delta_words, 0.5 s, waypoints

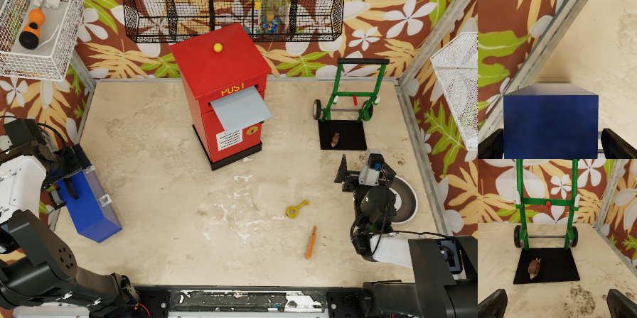R 327 732 363, 16 15 98, 99 -8 -15, 92. L -489 740 346, -22 91 34, 83 0 55, 92. Camera 855, -1 89 45, 100 2 0

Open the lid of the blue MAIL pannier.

L left 1 down 3 near 1 tipaway 0
